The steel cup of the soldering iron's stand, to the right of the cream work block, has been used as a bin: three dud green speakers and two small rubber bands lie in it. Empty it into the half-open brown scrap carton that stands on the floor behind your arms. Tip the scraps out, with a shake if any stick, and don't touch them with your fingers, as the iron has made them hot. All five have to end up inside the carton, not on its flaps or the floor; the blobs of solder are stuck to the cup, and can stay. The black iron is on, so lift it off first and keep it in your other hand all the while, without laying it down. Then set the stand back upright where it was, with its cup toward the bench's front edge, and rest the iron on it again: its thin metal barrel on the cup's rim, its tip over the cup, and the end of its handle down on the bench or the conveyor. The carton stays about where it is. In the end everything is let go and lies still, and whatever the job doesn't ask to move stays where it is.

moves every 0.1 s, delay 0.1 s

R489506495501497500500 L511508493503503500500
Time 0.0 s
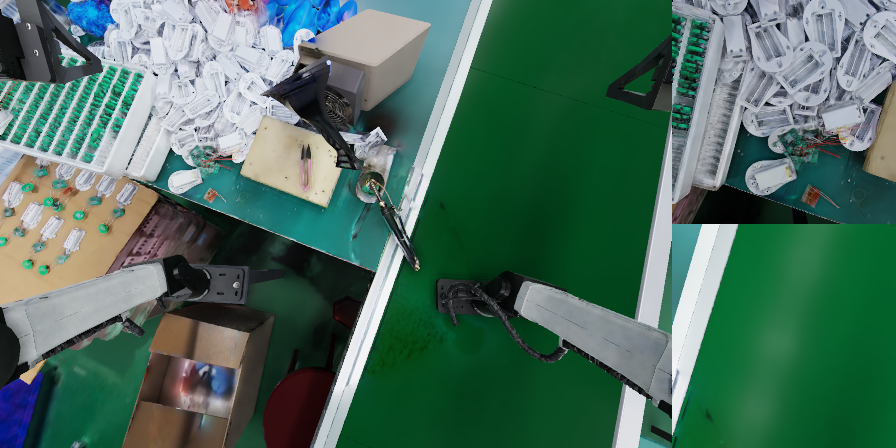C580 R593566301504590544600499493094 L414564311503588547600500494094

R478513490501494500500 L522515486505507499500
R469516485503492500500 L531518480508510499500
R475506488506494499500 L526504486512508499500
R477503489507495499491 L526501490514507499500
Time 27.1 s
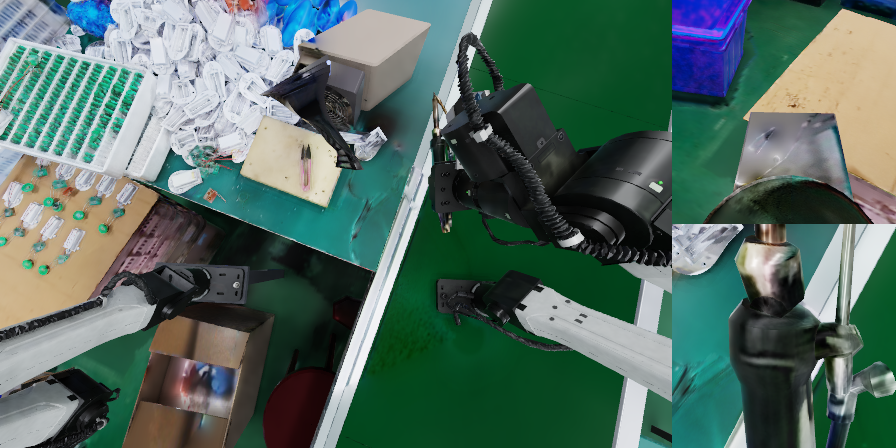C580 R543601287495590543599499512032 L348631185406535501499494600056

L506511489504511508490
L506516492506512508490
L508523489508511507490
L509518494509510507490
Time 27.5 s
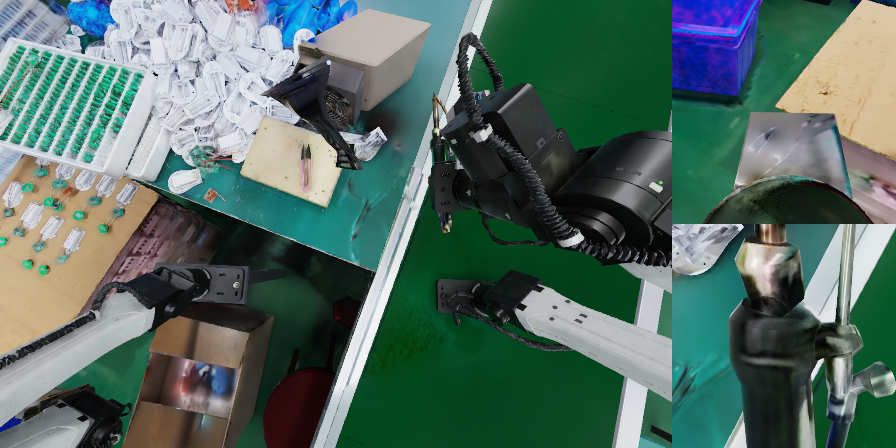C580 R543601287495590543599499512032 L350637175406535500499497600056

L508518497509510507490
L506521498510511508490
L505527495512510508490
L506522500513509508490
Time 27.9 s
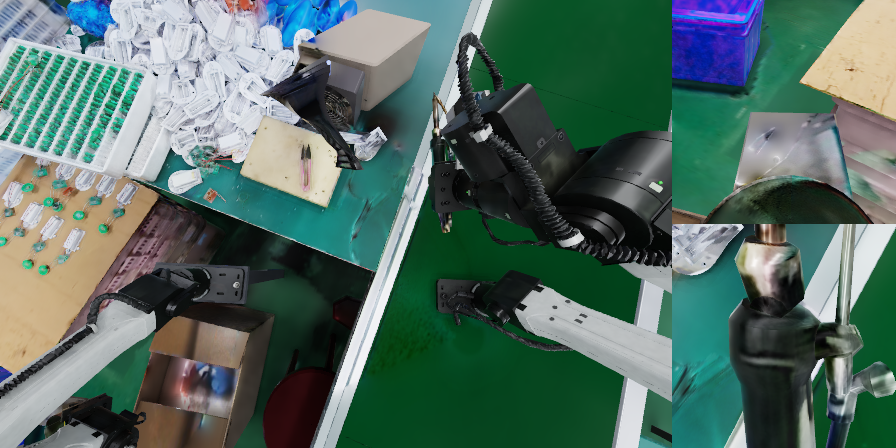C580 R543601287495590543599499512032 L352646167407536500499496600056

L506522503514509509490
L505523503515509511490
L505529500516509511490
L506522505515508511490
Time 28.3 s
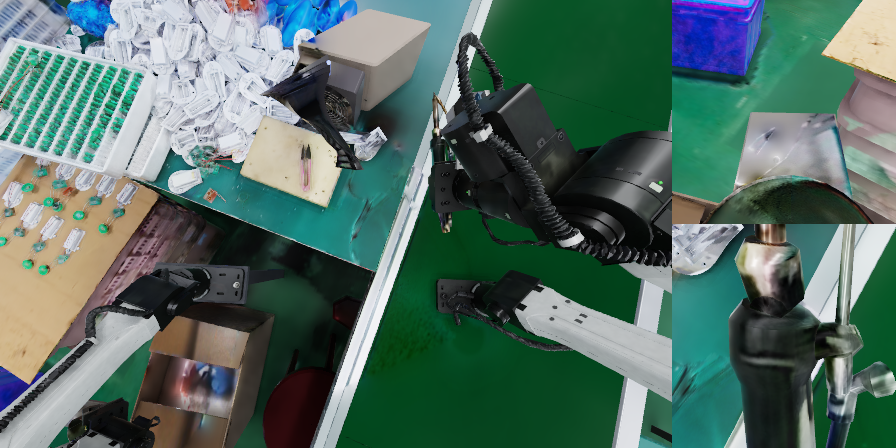C580 R543601287495590543599499512032 L354657161407537502499493600056

L506522507516508511490
L505523507517509512490
L505529504519509513490
L506522509519508512490
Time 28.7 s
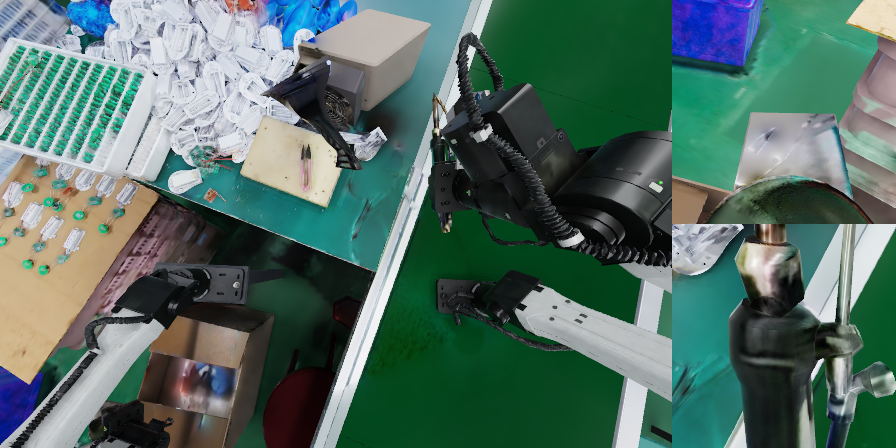C580 R543601287495590543599499512032 L355668154407537504500489599056

L507523514521507512490
L506523515522507513490
L504528512522507514490
L506522515522506514490
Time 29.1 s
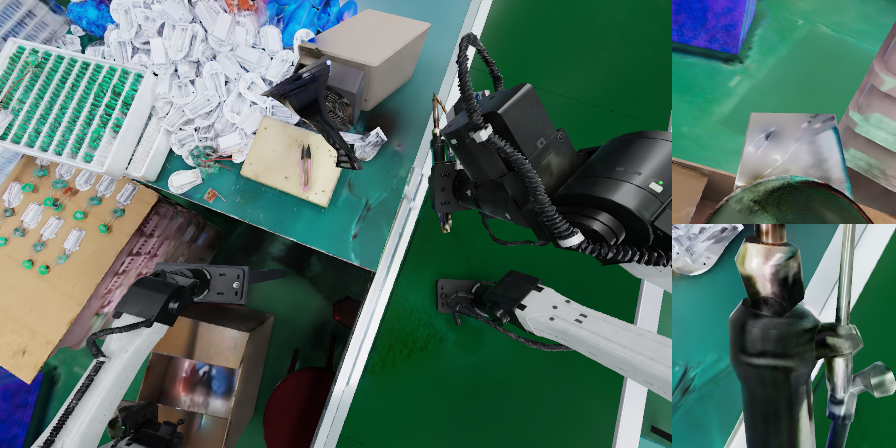C580 R543601287495590543599499512032 L356680150408538507501484599056

L506517519522506514490
L505510521522505515490
L504507519521505515490
L504504520521504515490
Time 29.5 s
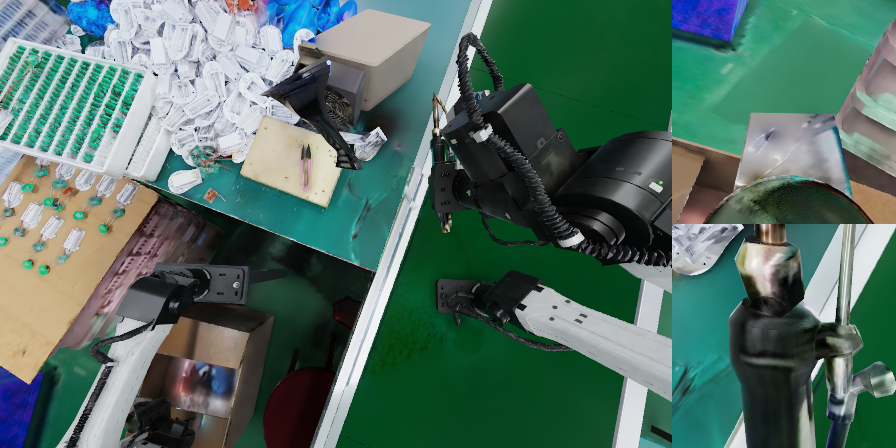C580 R543601287495590543599499512032 L357690147408538511503479598056

L504501521521503515490
L504498522520502515490
L503496522520502515490
L503495521520502516490
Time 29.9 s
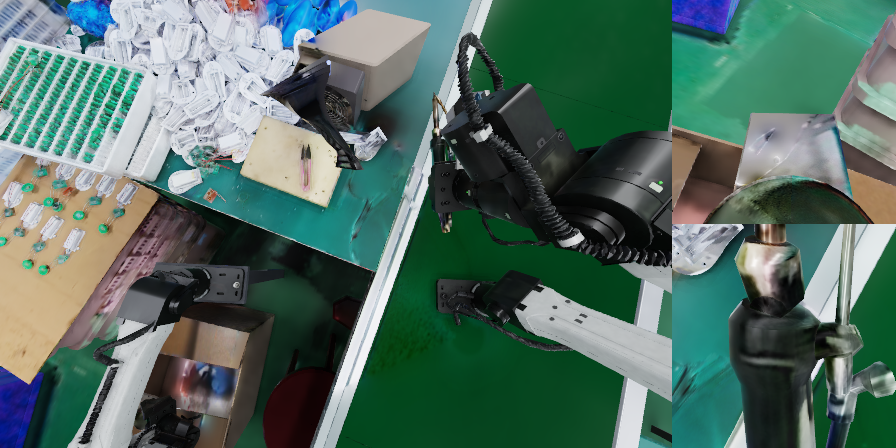C580 R543601287495590543599499512032 L357695147408538513504475597056

L503494520519502516490
L503494520519501516490
L503491521519501515490
L503489521519501515490
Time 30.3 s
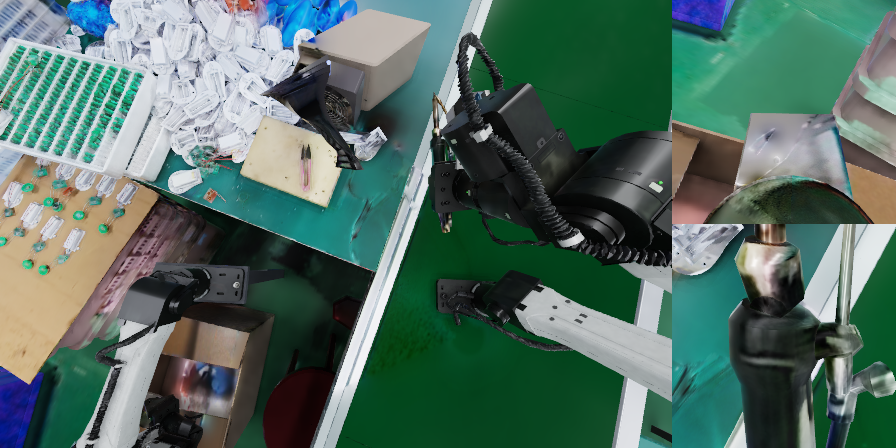C580 R543601287495590543599499512032 L358698146408537515505474596056

L502486521518501515490
L502485520518500516490
L503485521518500516490
L502485521518500516490
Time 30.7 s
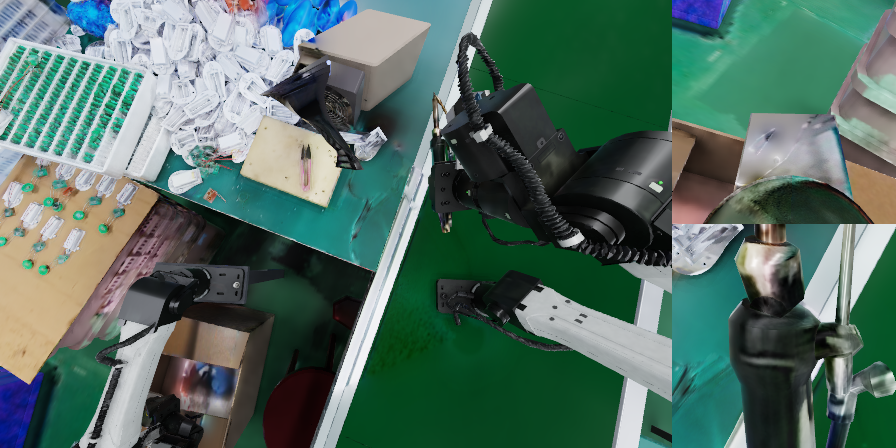C580 R543601287495590543599499512032 L358699146408537516506473596056

L502485520517500515490
L499483516514500513490
L497481511511501512490
L496480507508501511490
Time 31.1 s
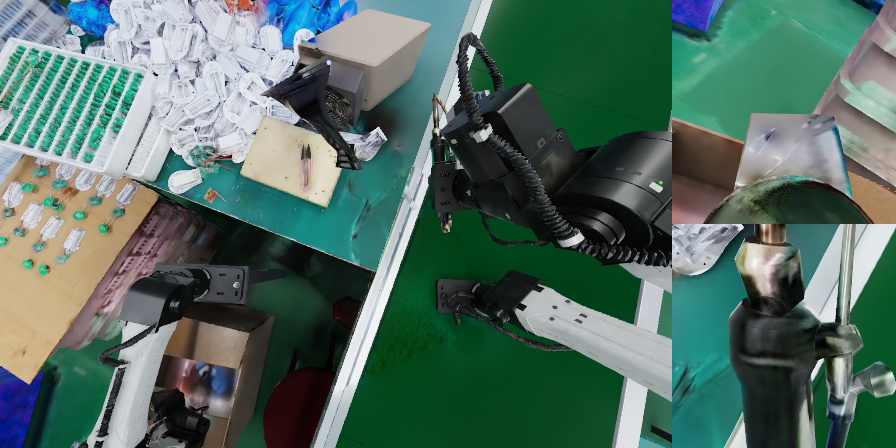C580 R543601287495590543599499512032 L359700150407532518506464593056

L496483505506500510490
L497487503504500508490
L498491503502500506490
L498494502501500504490
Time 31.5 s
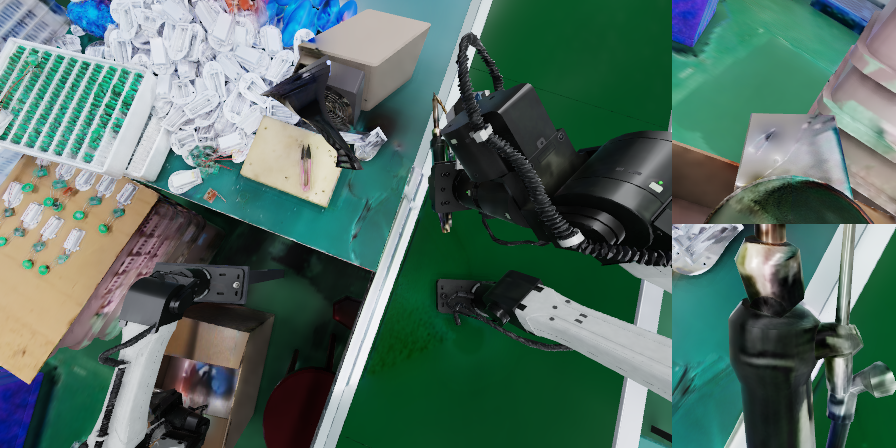C580 R543601287495590543599499512032 L358696151405524520509461591056

L499497502
hold
hold
hold
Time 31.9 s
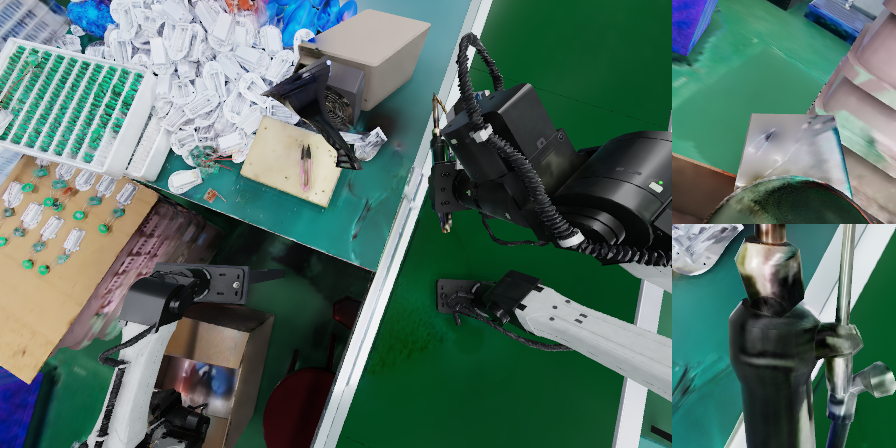C580 R543601287495590543599499512032 L358695152404521520510459591056

L500500498
L499500498
L499500498
L500500498
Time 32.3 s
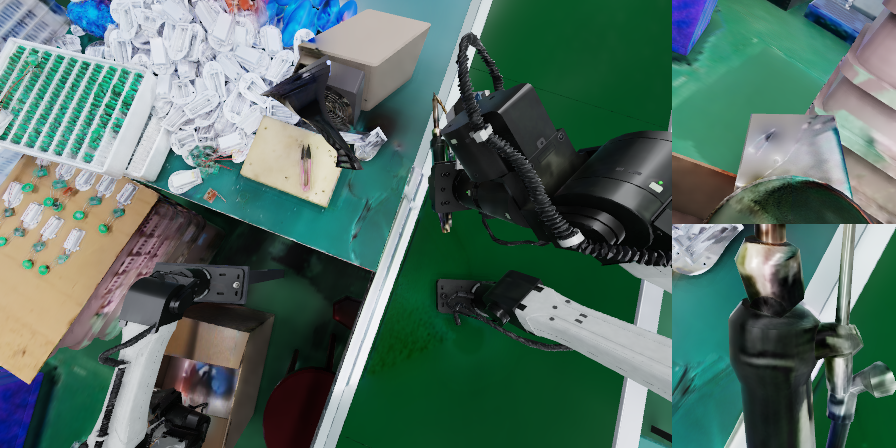C580 R543601287495590543599499512032 L358695152404521520510459591056

L500500498
hold
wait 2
L499502497507499498490
L499504497515498497490
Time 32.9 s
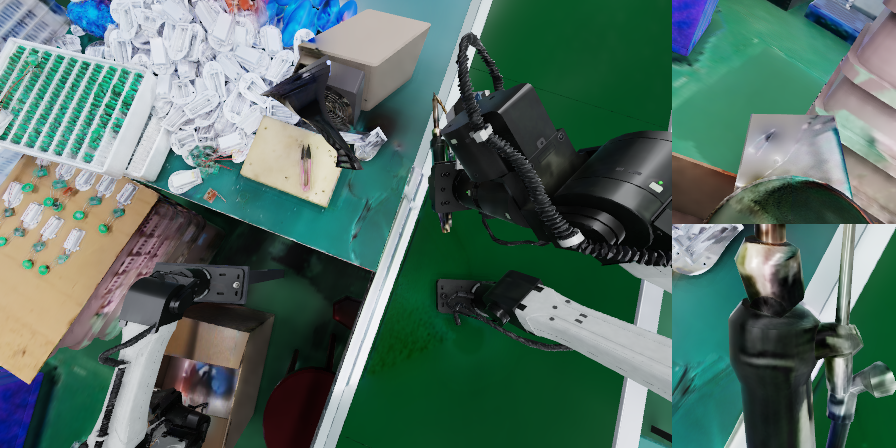C580 R543601287495590543599499512032 L358695152404521520510459591056

L499506496522497496490
L500509500528496495490
L501512506533495494490
L502513509535495494490
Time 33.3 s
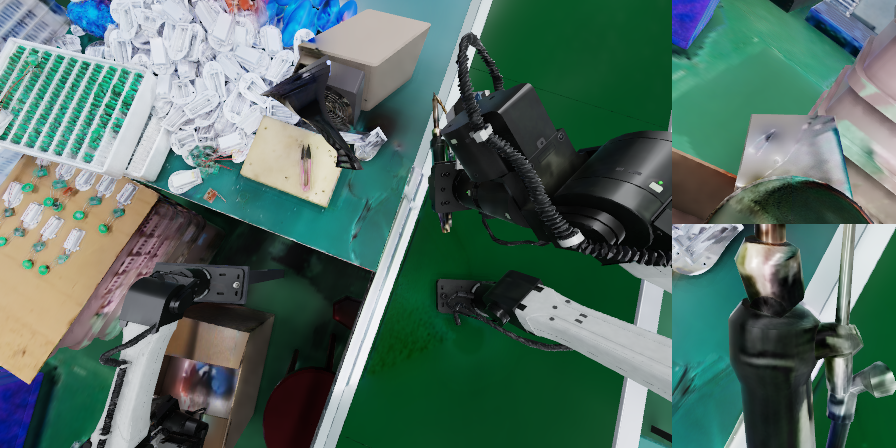C580 R543601287495590543599499512032 L358695148404521520506448585056

L502510508550492491490
L501507506564489488490
L501504506576486485490
L501503506582484484490
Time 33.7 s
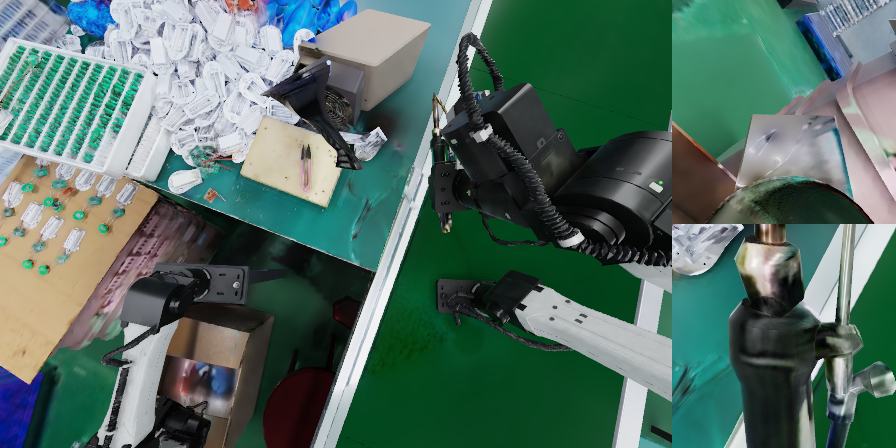C580 R543601287495590543599499512032 L358697149405521521494417556056

L501503506585483483490
L501503506586483483490
L501503506586483483490
L501503506586483483490
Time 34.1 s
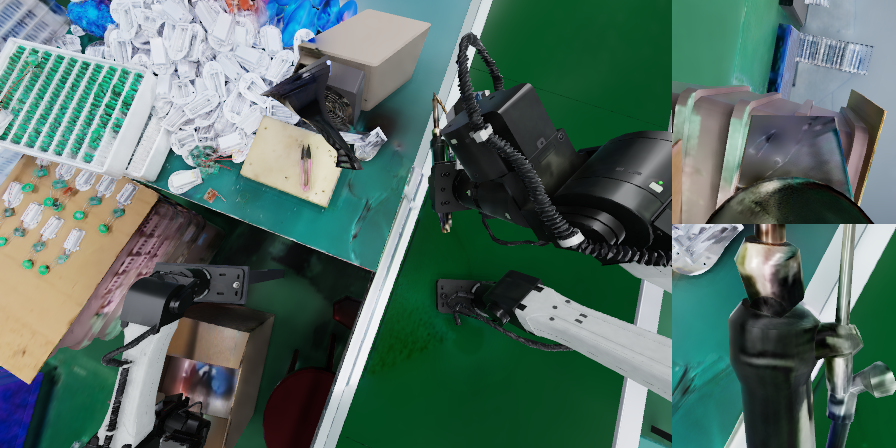C580 R543601287495590543599499512032 L358697149405521521475405481056

L501503506586483483490
L501503506585483483490
L501503506585483483490
L501503506585483483490
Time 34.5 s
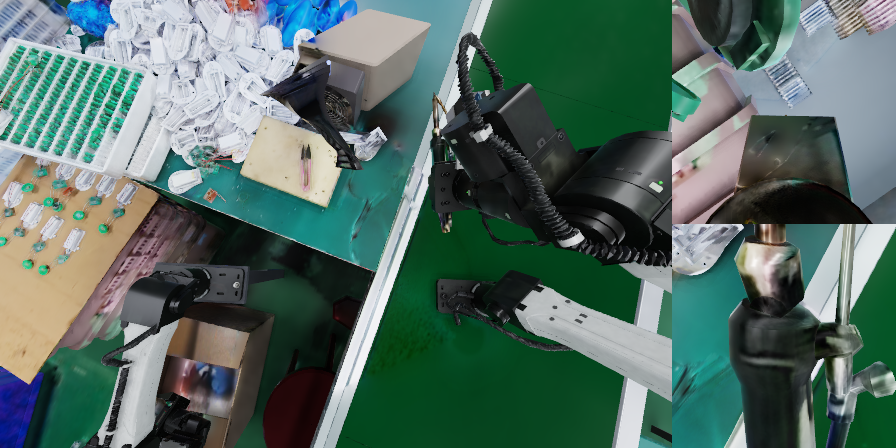C580 R543601287495590543599499512032 L358697149405521521471452417056

L501503506585483483490
L501503506585483483490
L501517506563488488490
L501531505541493492490
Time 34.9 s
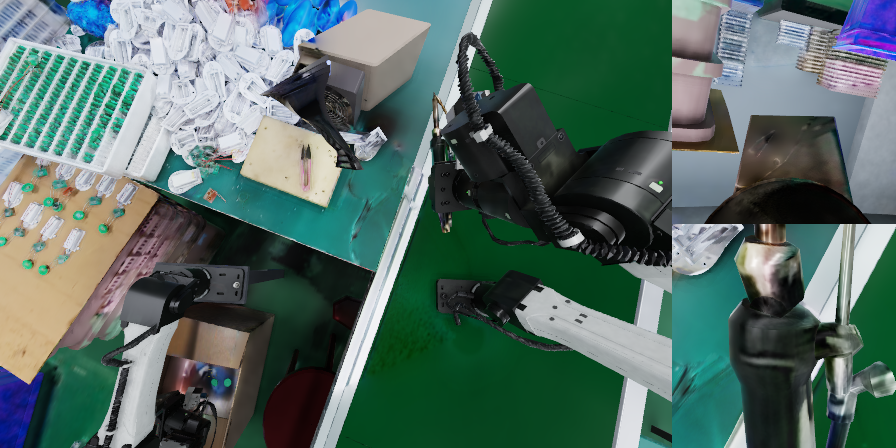C580 R543601287495590543599499512032 L358697149404521521485527405056

L501515506523496496490
L502492511516498497490
L502496510512499498490
L499505494504499500490
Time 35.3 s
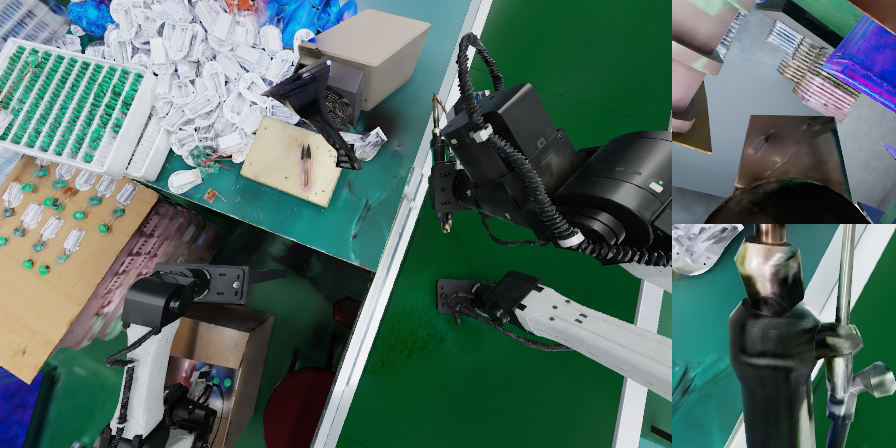C580 R543601287495590543599499512032 L359704154405520522491552415056

L497488482
L499477493
L501482506483504504490
L500481499458509509490
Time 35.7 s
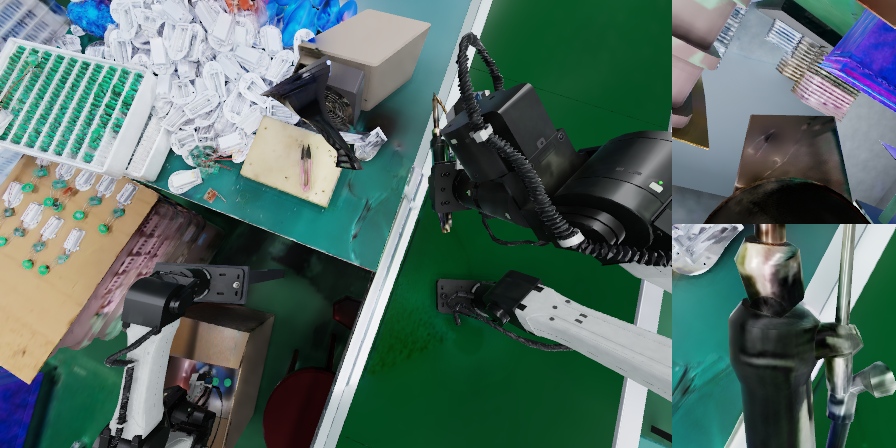C580 R543601287495590543599499512032 L358703153405520522491551415056

L497479485433513515490
L497479482422515518490
L497480483418516519490
L497481485416516519490
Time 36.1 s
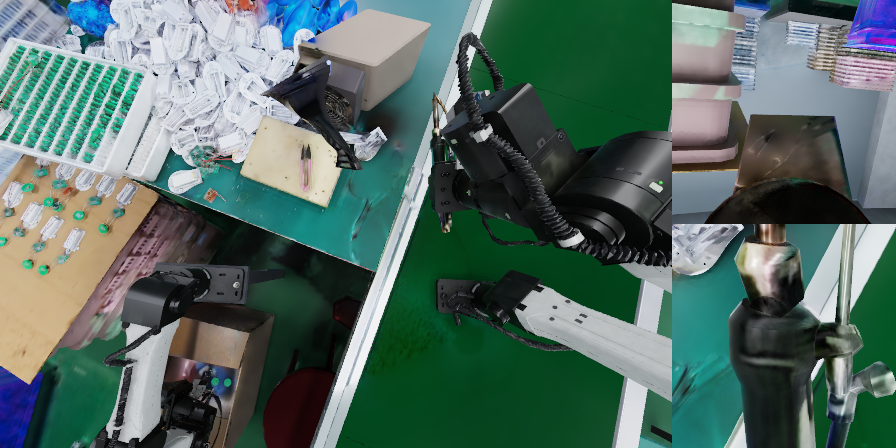C580 R543601287495590543599499512032 L359703155405520523477500403056

L497482486416516519490
L498482486416516519490
L498482486414516519490
L497482486413517520490
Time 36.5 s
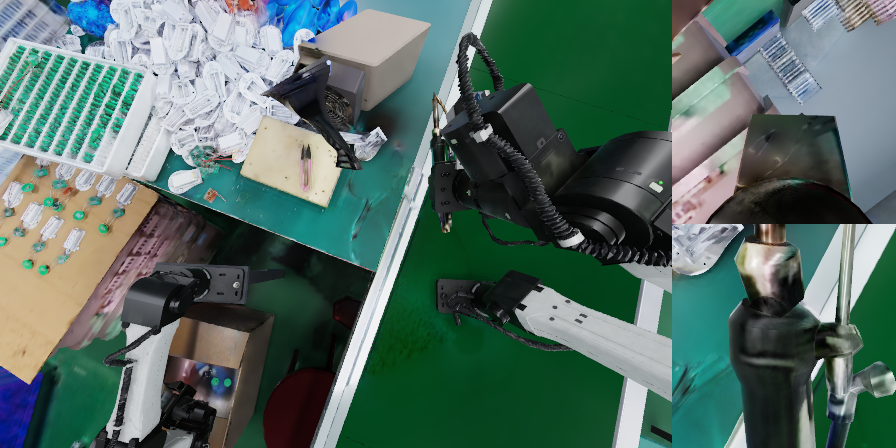C580 R543601287495590543599499512032 L359703154405520523470431434056

L497482486413517520490
L497483486412517520490
L497483486413517520490
L497483485413517520490
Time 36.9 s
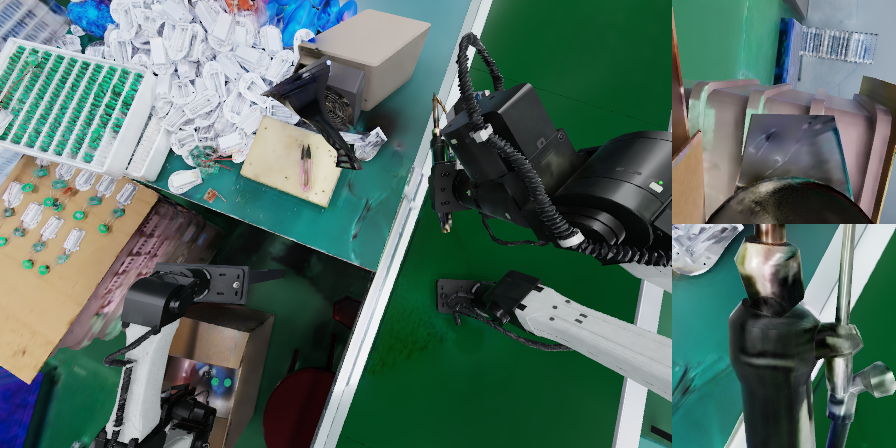C580 R543601287495590543599499512032 L359703154405520523481402508056

L496465489427513515490
L495447493442509510490
L493431496452505507490
L491426489453504505490
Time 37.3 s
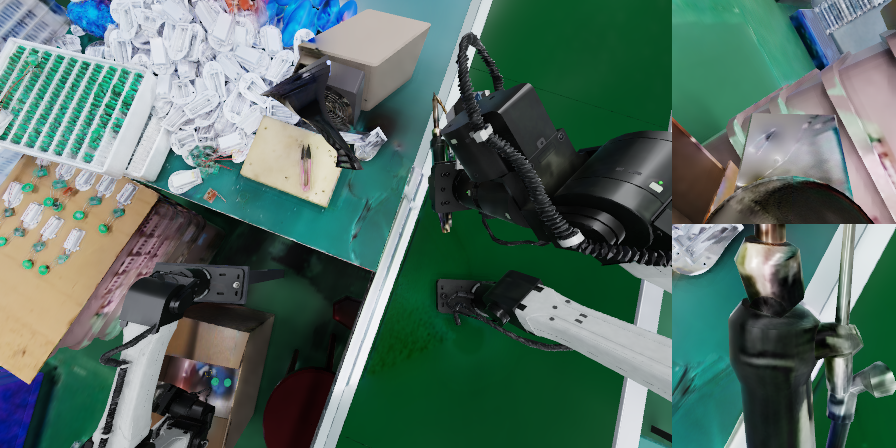C580 R543601287495590543599499512032 L360696158405520522498421561056

L488427490453503504490
L486431497455503502490
L486433506458503501490
L486433510460503500490
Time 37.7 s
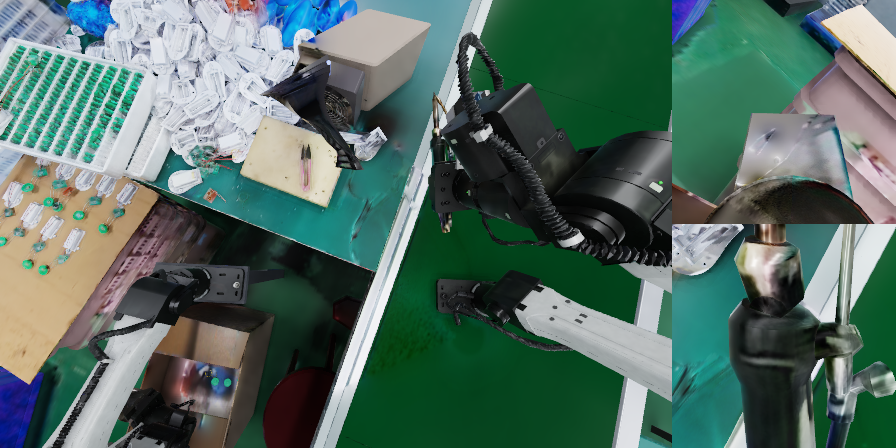C580 R543601287495590543599499512032 L358674162404523518503447585056

L485430513462503500490
L485428514463502500490
L484429519468502501490
L484432523473501501490
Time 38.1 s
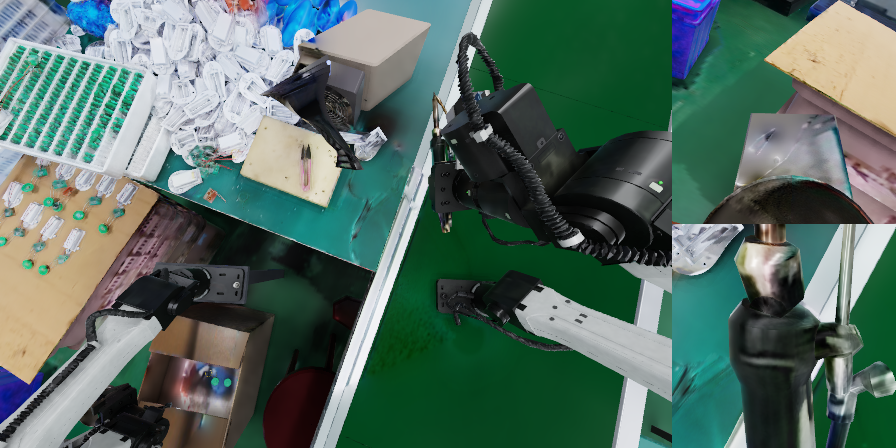C580 R543601287495590543599499512032 L355653172405526516508471595056

L481438528479500501490
L478442532483498501490
L482460517487497500490
L488476499489495500490
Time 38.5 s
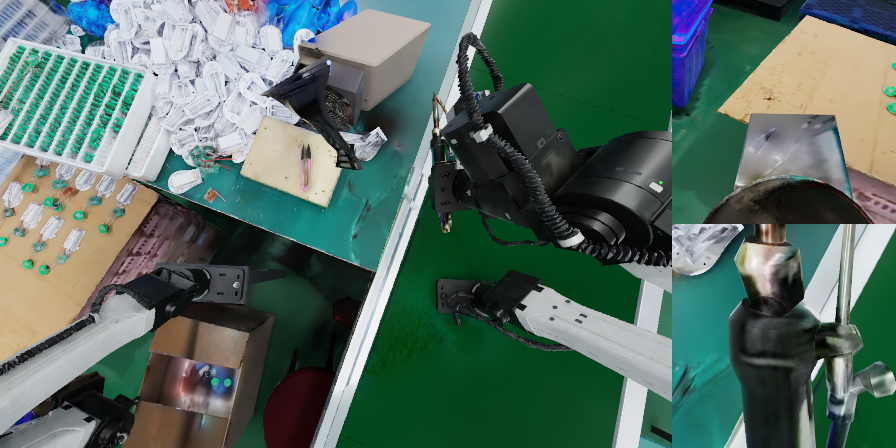C580 R543601287495590543599499512032 L351635187405527518514484598056

L494488483491493500490
L497494481491492500490
L497493483491494500490
L498493484490494500490
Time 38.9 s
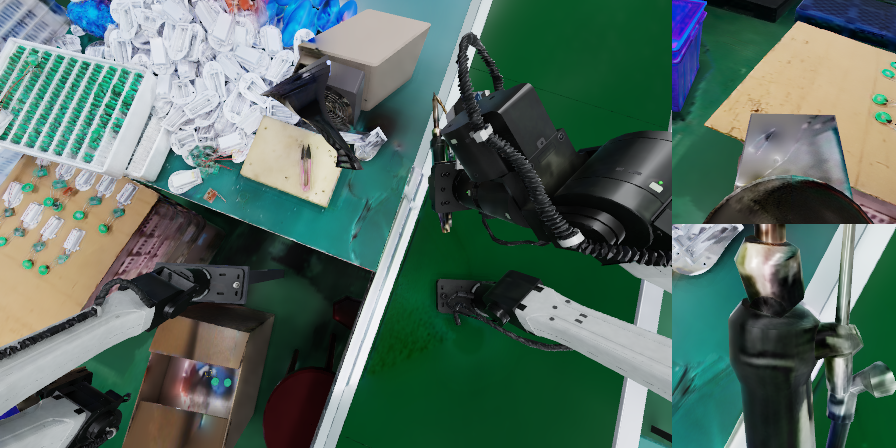C580 R543601287495590543599499512032 L349632189405527518514485598056

L498494486491495500490
L498493489492496501490
L499493492494498502490
L499495496497499501490
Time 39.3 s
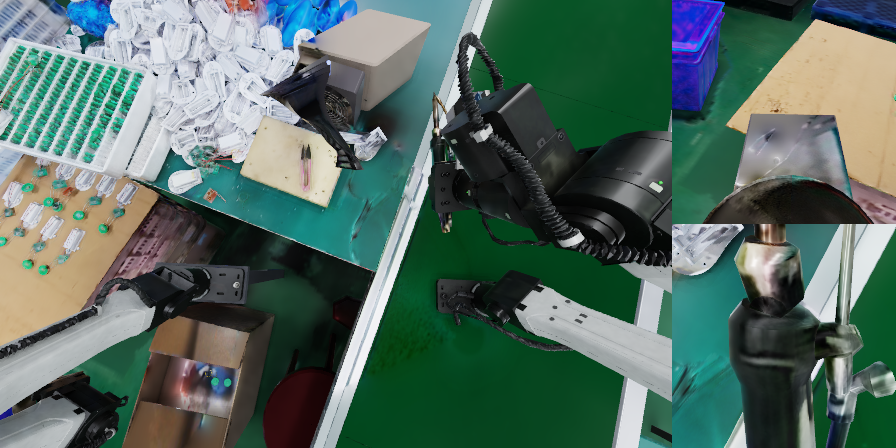C580 R543601287495590543599499512032 L348631186405529512510491599056

L500498498
hold
hold
hold
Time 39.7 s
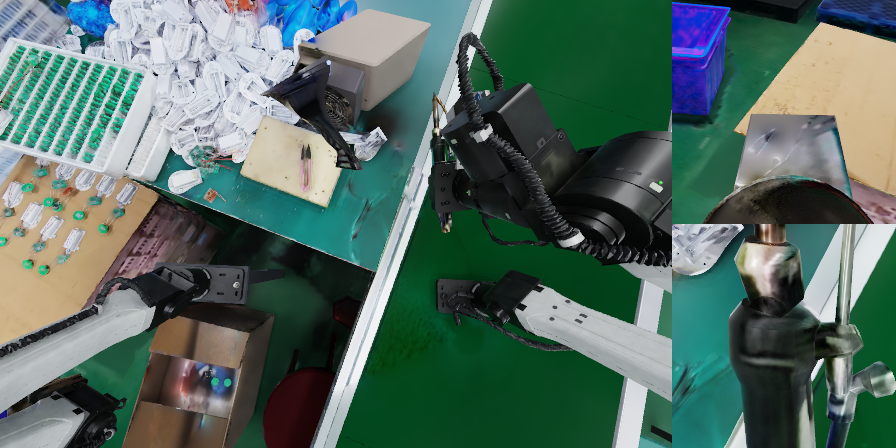C580 R543601287495590543599499512032 L348630185405528511509493599056

L493485519499501501490
L486471537498502501490
L480459554497502502490
L475454560496503503490
L479459558498501502490
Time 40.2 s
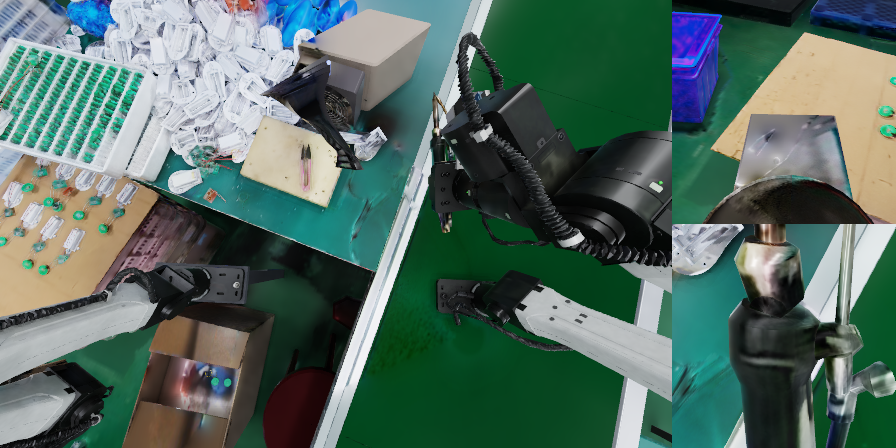C580 R543601287495590543599499512032 L345621198405528513512497599056

L484464554499498501490
L491474545501496499490
L496485538503495497490
L500494531505494494490
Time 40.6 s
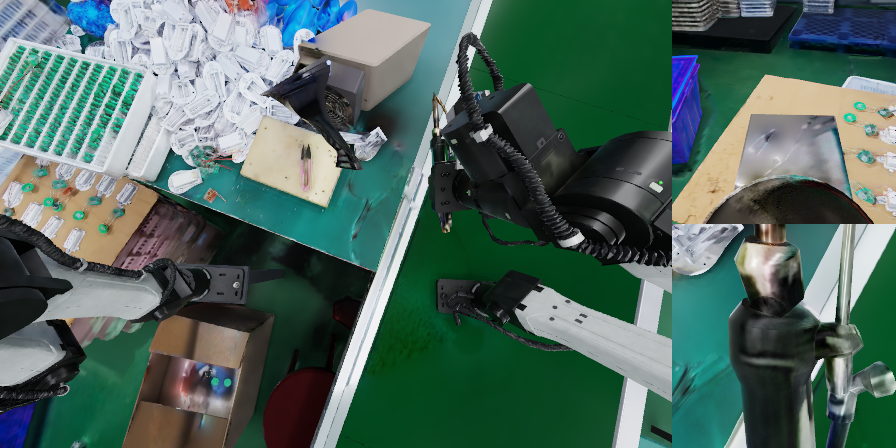C580 R543601287495590543599499512032 L340606218404521518519504598056

L500501520505493493490
L504500521504494494490
L508499523503495495490
L511497529502496495490
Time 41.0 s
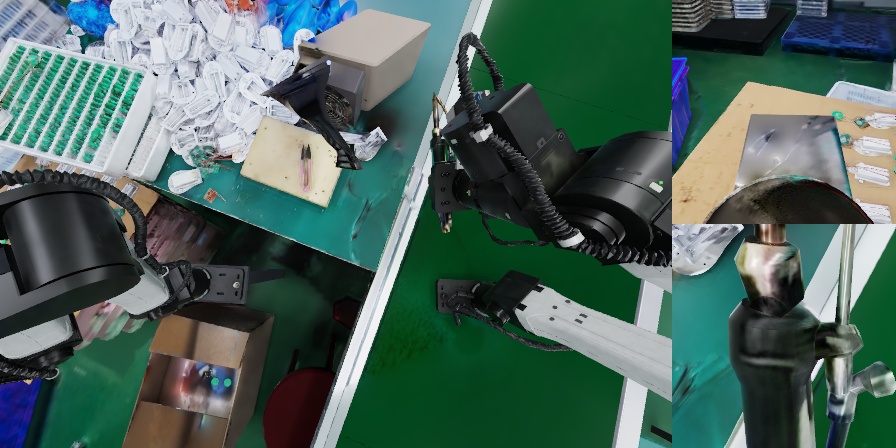C580 R543601287495590543599499512032 L342601229404522518519502598056

L509498523502496496490
L509499522502497496490
L510502523502497495490
L512500529501498495490
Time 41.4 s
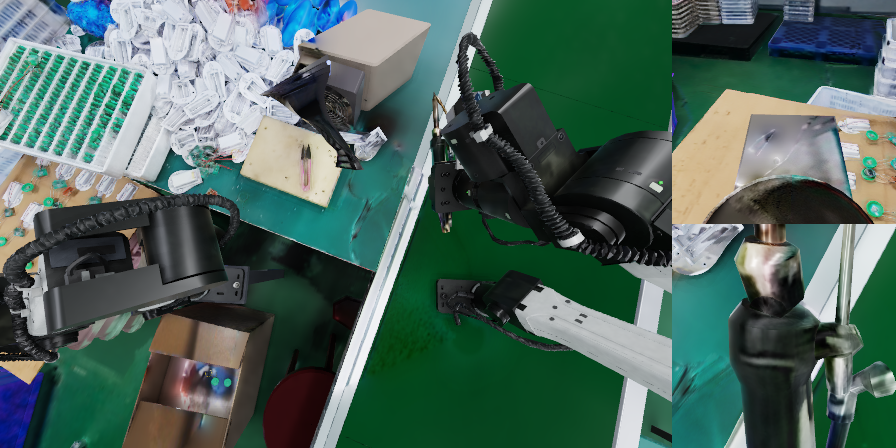C580 R543601287495590543599499512032 L346597240405521522523501597056

L509498522500498496490
L509498520500497496490
L508498521500497496490
L510493527500498498490
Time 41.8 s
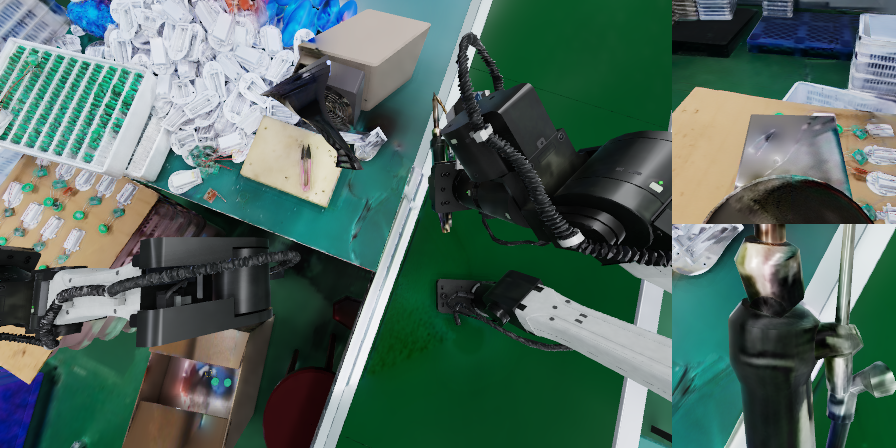C580 R543601287495590543599499512032 L350597252407523528529500596056

L507489521
L506486518499496501490
L506484519499496502490
L508480526500498504490
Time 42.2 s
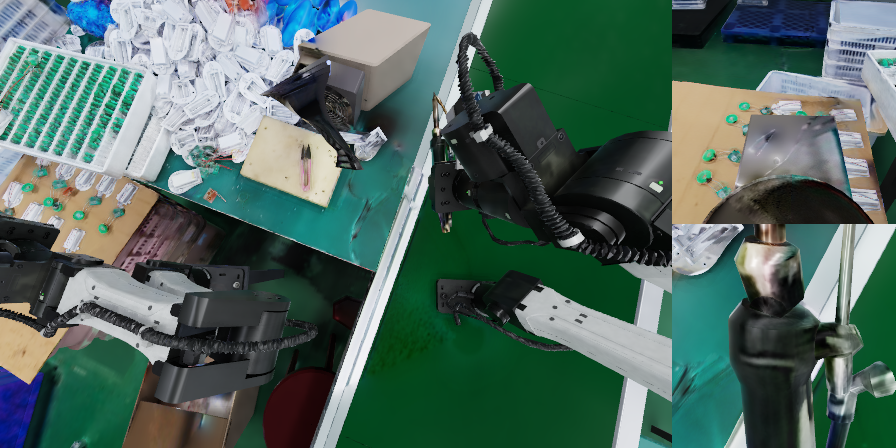C580 R543601287495590543599499512032 L356598264410526536537499593056

L504476519501498505490
L504473517502497506490
L505472518502497506490
L509471528502500507490
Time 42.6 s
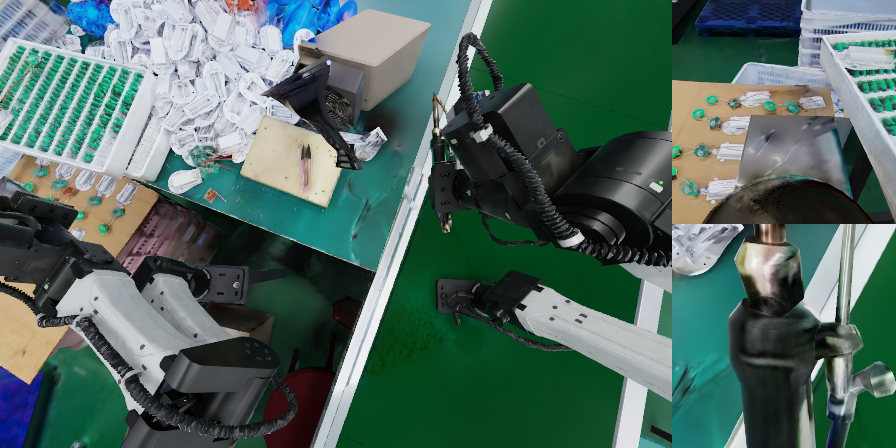C580 R543601287495590543599499512032 L361600274414529543545500590056

L506471523503499507490
L507471518504498507490
L511471518504499506490
L517470523505502506490
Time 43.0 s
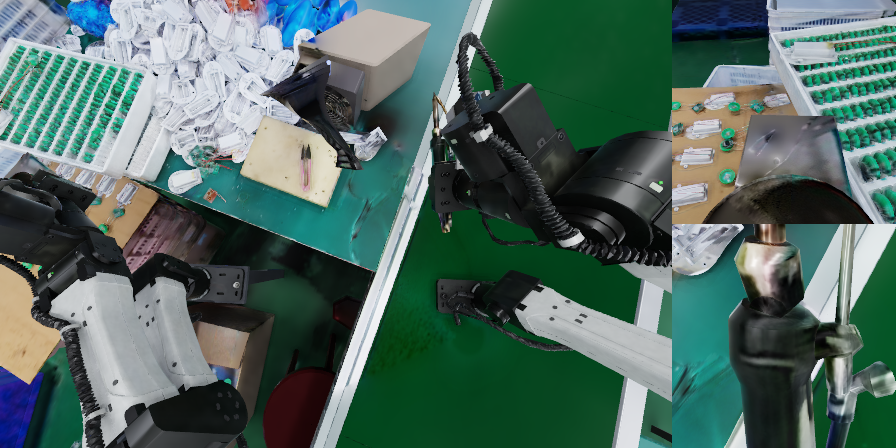C580 R543601287495590543599499512032 L368599284419529551554501584056

L514471519505501506490
L515473515505500505490
L518475514505501505490
L525476517505504504490
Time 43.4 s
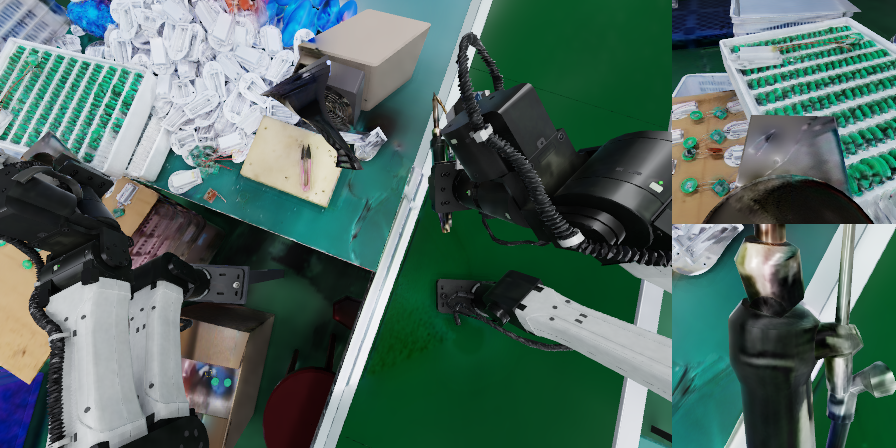C580 R543601287495590543599499512032 L377598292425527561563502577056

L519477513504502504490
L519478510504501503490
L522478509505502503490
L530477512505506503490
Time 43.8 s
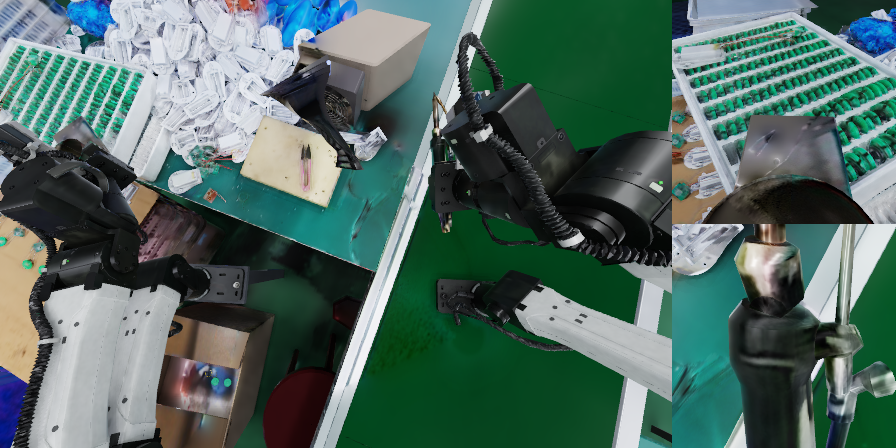C580 R543601287495590543599499512032 L387599298434527570573502568056

L520477508505503503490
L519478504505503502490
L522479503505504502490
L528479504505507502490
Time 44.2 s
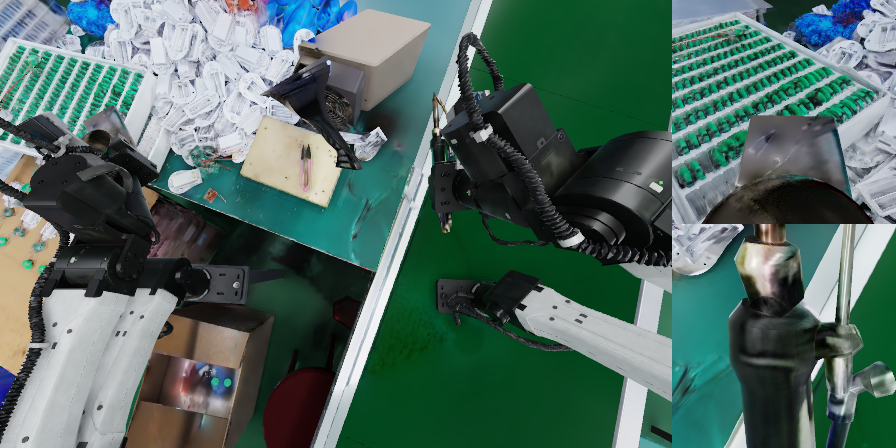C580 R543601287495590543599499512032 L398599302445527579582502557056

L533481505505509502490
L531484503504508502490
L530486502504507501490
L531487499504507501490
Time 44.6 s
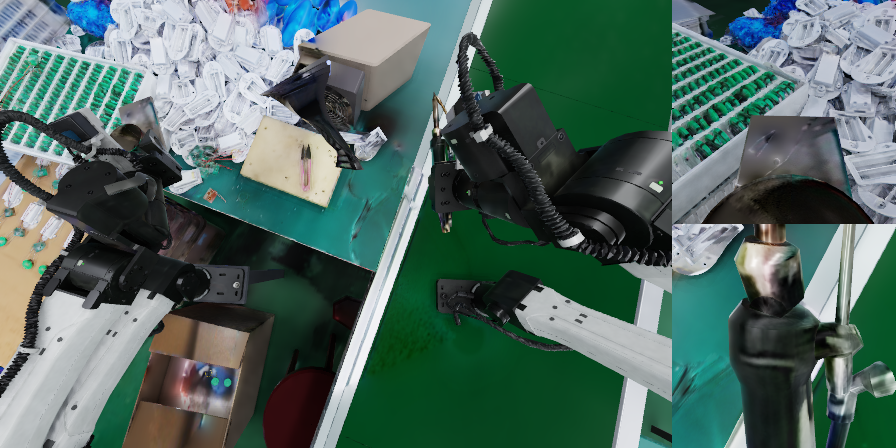C580 R543601287495590543599499512032 L413598305462525589592502539056

L531489498503507501490
L532491497503508501490
L531493495503507501490
L531494493503507501490
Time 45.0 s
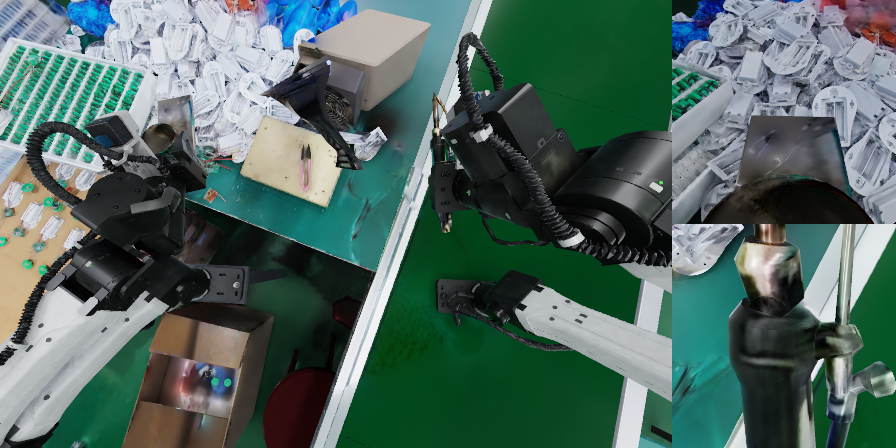C580 R543601287495590543599499512032 L427597304481524595598500520056

L533497492503507502490
L518498495502501502490
L516499493502501502490
L519499490503502501490
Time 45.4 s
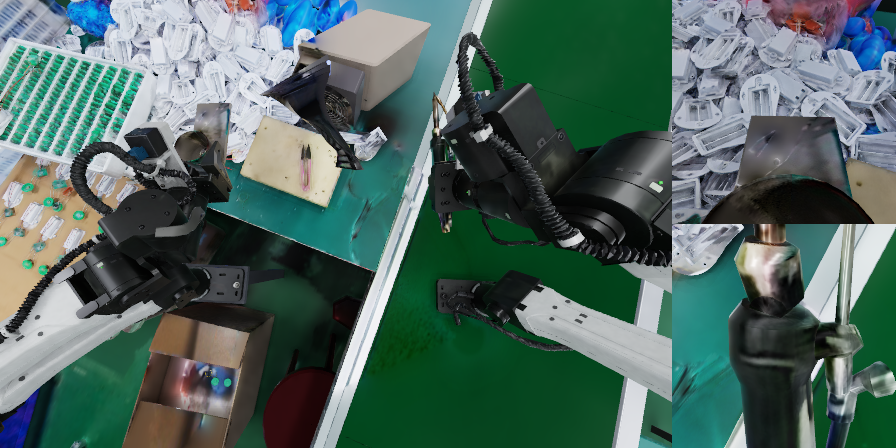C580 R543601287495590543599499512032 L440598302497525597600500503056

L527499487504505501490
L531503483503507501490
L527504482503505501490
L524502482504504500490
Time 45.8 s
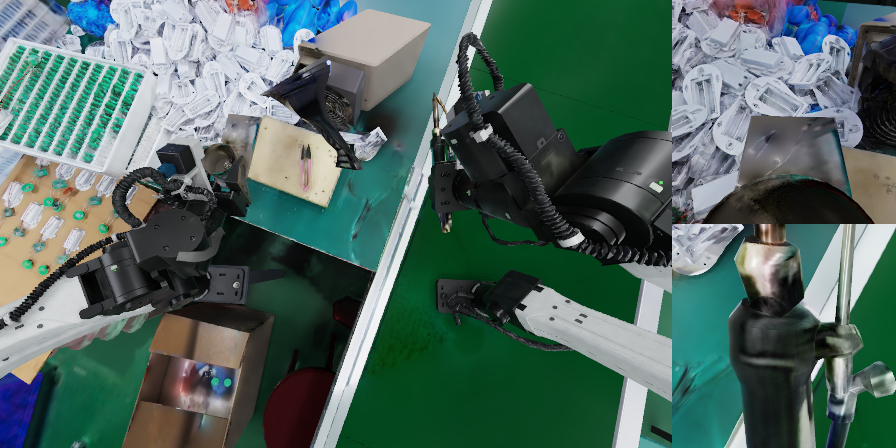C580 R543601287495590543599499512032 L452601296513525596599501486056

L524502482504503499490
L523503482504502499490
L522502484504501499490
L522501484505501498490
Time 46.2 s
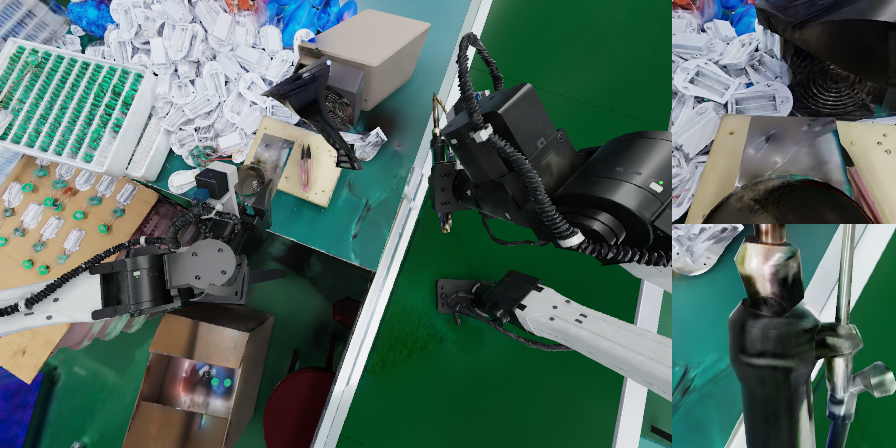C580 R543601287495590543599499512032 L464605288528528592595501470056

L524499485506500497490
L523497486506499496490
L526497487506498496490
L529494488506497495490
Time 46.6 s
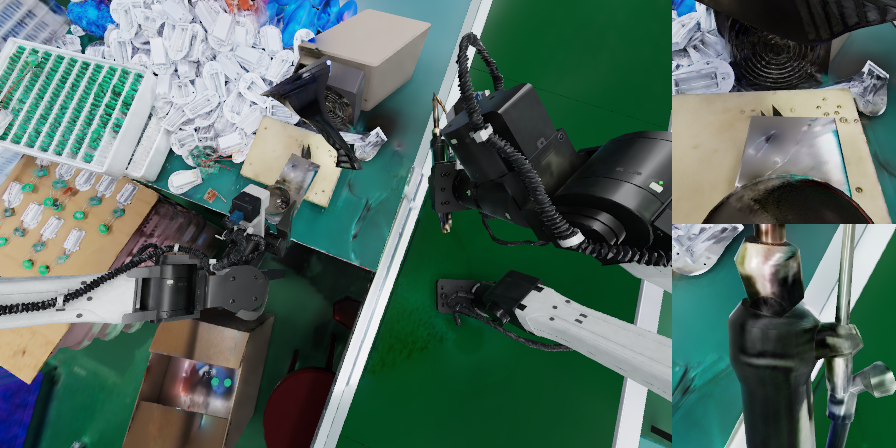C580 R543601287495590543599499512032 L473611281537531588591504460056

L528489490507496493490
L534485491507496491490
L536485492507495491490
L532485494507494492490
